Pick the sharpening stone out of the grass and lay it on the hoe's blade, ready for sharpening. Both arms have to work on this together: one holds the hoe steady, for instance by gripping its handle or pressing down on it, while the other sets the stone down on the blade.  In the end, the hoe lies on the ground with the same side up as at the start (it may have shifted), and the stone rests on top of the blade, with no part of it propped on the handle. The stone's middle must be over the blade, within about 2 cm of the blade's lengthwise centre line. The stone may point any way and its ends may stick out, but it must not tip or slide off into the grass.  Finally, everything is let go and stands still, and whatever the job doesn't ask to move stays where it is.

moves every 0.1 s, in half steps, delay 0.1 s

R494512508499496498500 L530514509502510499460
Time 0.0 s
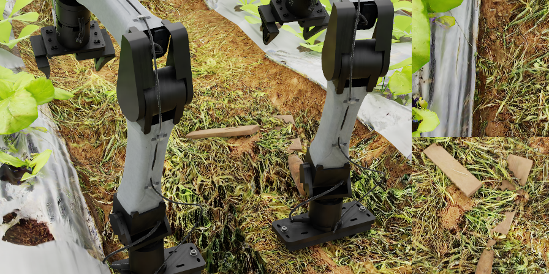C529 R540620564483588544594500535092 L435620522482588545593499538092

R485524517495492497500 L559528516504522499460
R479536528492484494500 L587540525507534497460
R474542534491480492500 L601540526510540497460
R474542534491476489500 L604540526511544494460
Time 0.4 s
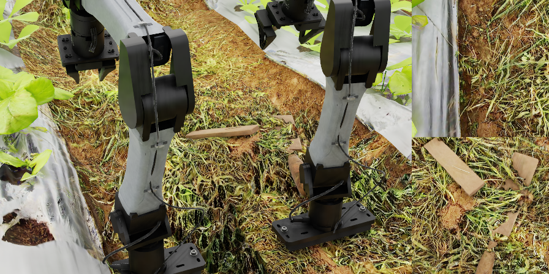C529 R538624566483590540592500539092 L444626525488587547597499525032

R474540531491474489500 L601540526511548491478
R476538530491474489500 L595538525511548491500
R476534530494474489500 L595538525512552493500
R476528530494472489500 L596534523512554493500
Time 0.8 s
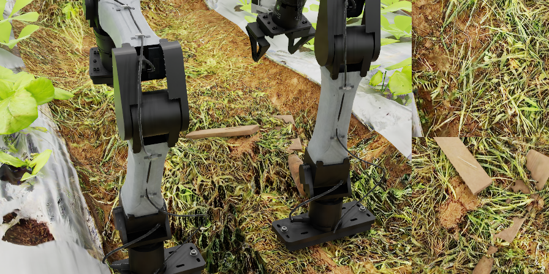C529 R534633571483594530587500550092 L459634529503585552600496501000

R477524532495472491500 L593534520511554494500
R477520535497472490500 L592532518511554494500
R477514535498472491500 L592530518511554491500
R477512535498472491500 L591532516511556491500
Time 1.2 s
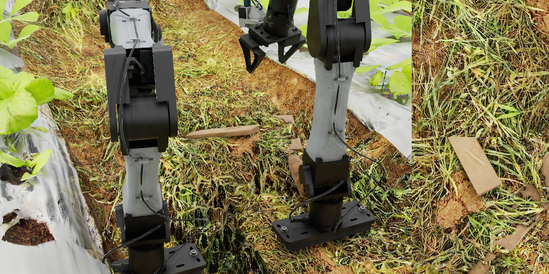C529 R531640575485597521579500561092 L473640533519582554596495474000

R478514533495472491500 L592534518509556492500
R477518532495472491500 L592538515506558492500
R475520533495472491500 L592538515508558491500
R475520533495472491500 L592538515509558492500
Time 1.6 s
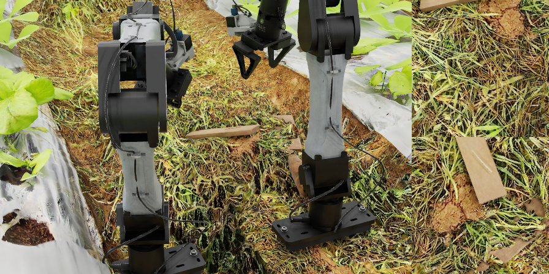C529 R528646579487598513570500571092 L486646537535579550586494449000

R477520535494472489500 L595538513509558492500
R477522535494472489500 L598540513508558491500
R475524536495472491500 L600540512508556491500
R473526537495472491500 L603544512508556491500
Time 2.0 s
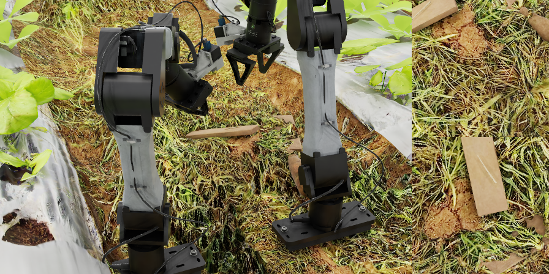C529 R524652584490599505560502580092 L500653541550576542568496427000

R473526537495474491500 L607544511508558491500
R475524536497476493500 L608544513506554492500
R477522532498480494500 L606538517508552491500
R483514527501484494500 L592516521512540490500
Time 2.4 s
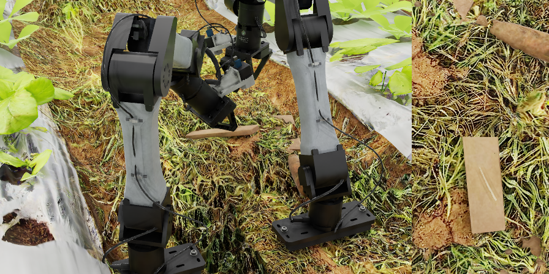C529 R520658588494600498551504586092 L516663543561575527545495411000

R485508523502488496500 L576504521512532490500
R490500516503492497500 L550490514510520490500
R492496512503494500500 L530484512508512491500
R495494509 L519480508506508492500
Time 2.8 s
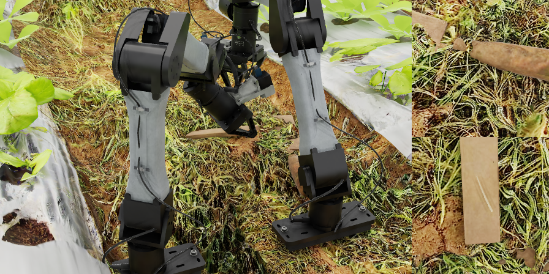C529 R519661591496600497546504589092 L525668545565573520533497406000

R494492508 L516480507505508493500
R494494508 L516480507505506493500
R494494508 L516482507505506493500
R495496507 L514488501502506493500
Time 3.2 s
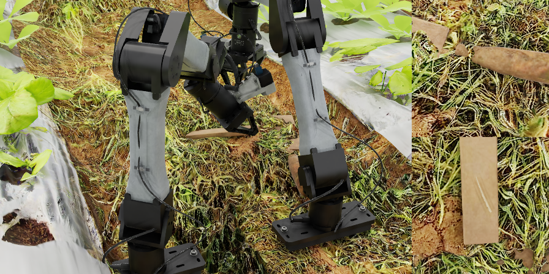C529 R519660591496600498545504589092 L525666546566572520531498405000

R497498503 L510492502
L507496502
L503496503
hold
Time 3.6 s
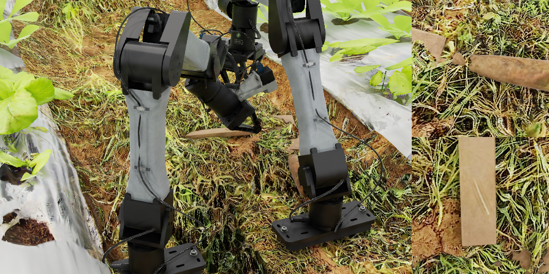C529 R518660592496600498545503589092 L527665546568570519529498404000

hold
hold
hold
R497520500499500498480 L514516504
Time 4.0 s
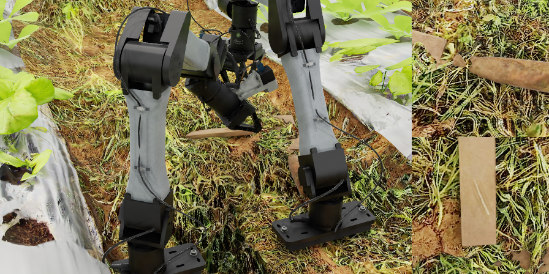C529 R518660592496600498545503589092 L527665546569570519529498404000

R494542499497500500480 L529530510
R493570498493500498490 L546548512
R494592492489502496500 L551558512494498505500
R496600488486502496500 L551566515494496505500
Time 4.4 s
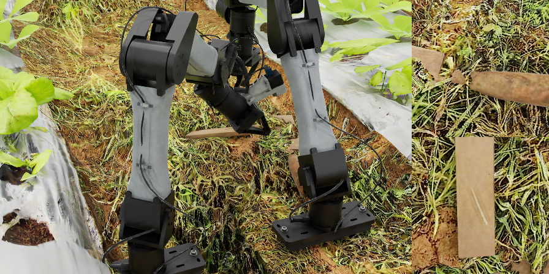C529 R517665593496600498544503590073 L534669548571568519525500403000

R496602485485502497500 L550564521495496507500
R499592486487502497500 L544558519497494505500
R499584483489504499500 L539554517497494505500
R499570480492504499500 L531544516497492505500
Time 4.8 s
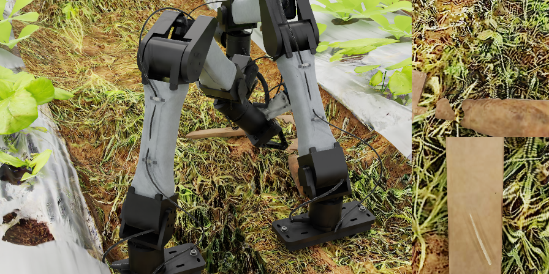C529 R516680593498600494543507590073 L544679551571569516523500403000

R500562482493504501500 L525540515497492505500
R500550482494504499500 L517530515498490504500
R500542482494504499500 L512526511498492504500
R502530483494504499500 L501526504495492507500
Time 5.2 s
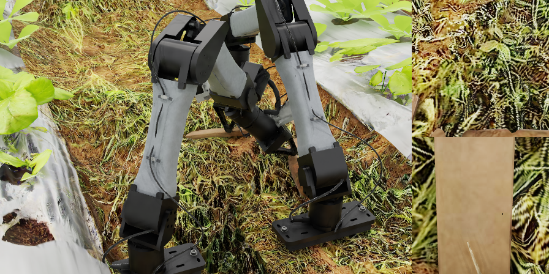C529 R516688592498600493543507590072 L549683553571568517523500403000

R501522486494504499500 L496526501495492507500
R503516487496504501500 L492526499496492508500
R503516487496504501500 L490526498496492508500
R503514487496504501500 L490526498495492509500
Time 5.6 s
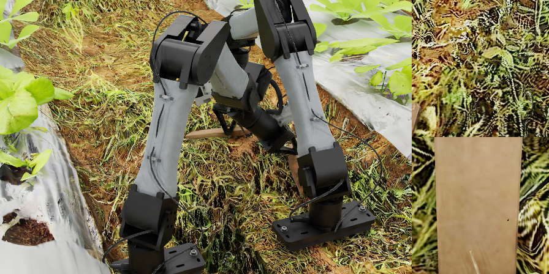C529 R516689591498600492543508590072 L550683554572568517523500403000

R503514487496504501500 L489526496495494509500
R501510492 L489524496495494509500
R499506496 L491524495495496507500
L491524495495496507500
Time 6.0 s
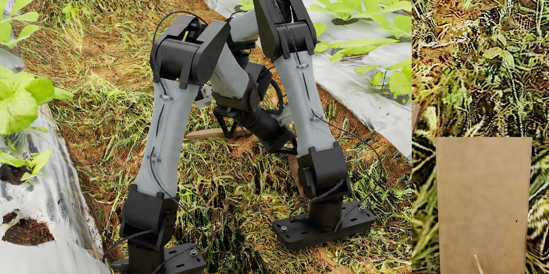C529 R516691590499600491544509590072 L550683554572568517524500403000

L491524495496496508500
L491522495496496508500
L491524495496496508500
L491524495496496508500
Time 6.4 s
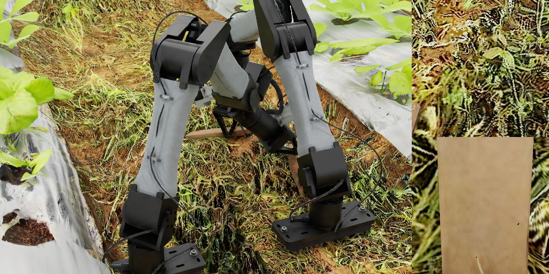C529 R516691590498600491544510589072 L550683554571568518524499403000

R502500499499500498460 L491522495496498508500
R502500499499500498460 L489522496496498508500
R503502500500500497460 L489522496498498507500
R504502499499500498460 L489522496498498507500
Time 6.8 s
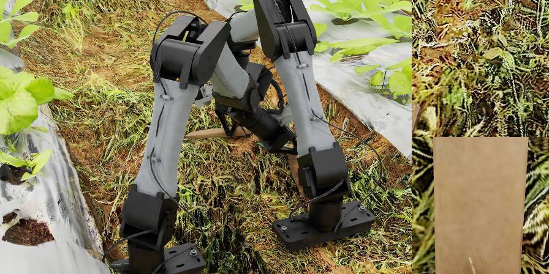C529 R515691590497600491545509589045 L550683554571568518525499403000

R504502499499500498460 L491524495496498508500
R503502497499500498460 L489524496496498508500
R503480497501500502490 L489522496498498507500
R506460498504500505490 L489522496498498507500
R507432497510498518490 L489524496498498507500
R509402495515498531490 L489522496498498507500
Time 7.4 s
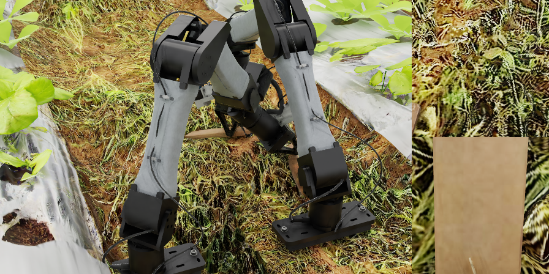C529 R516691590497600491545510589045 L550683554571568518525499403000

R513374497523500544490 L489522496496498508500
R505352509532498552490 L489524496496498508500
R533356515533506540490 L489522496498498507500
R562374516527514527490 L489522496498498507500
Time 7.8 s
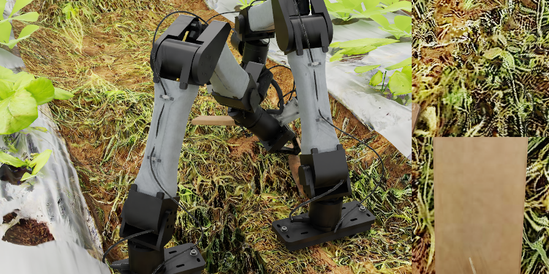C529 R521679587483598495546513588045 L550683554571568518525499403000

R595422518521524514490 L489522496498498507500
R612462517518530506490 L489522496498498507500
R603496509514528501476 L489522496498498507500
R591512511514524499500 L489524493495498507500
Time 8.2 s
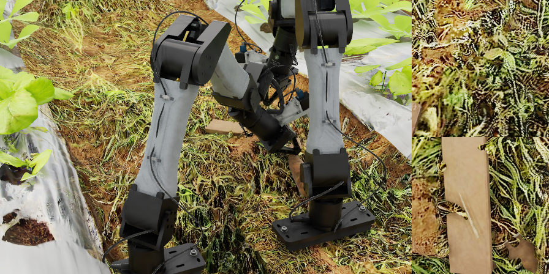C529 R537672590477597505559509580000 L551683554571568518525500403000

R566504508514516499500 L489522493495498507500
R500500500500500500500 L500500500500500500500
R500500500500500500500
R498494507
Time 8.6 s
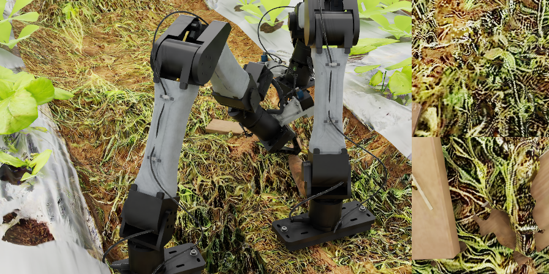C529 R546678589479597507566509575000 L551683554571568518525500403000

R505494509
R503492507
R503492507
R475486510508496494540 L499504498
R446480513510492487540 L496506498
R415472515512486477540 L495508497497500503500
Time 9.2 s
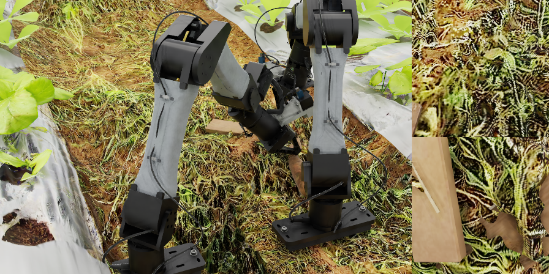C529 R544679589480598506565509576028 L551683554571568518525500403000

R400462520517484470524 L495512497
R405456529522486470514 L493514495498498504500
R417458528520490468500 L491518495497498505500
R441466525515496475500 L491520495497498505500
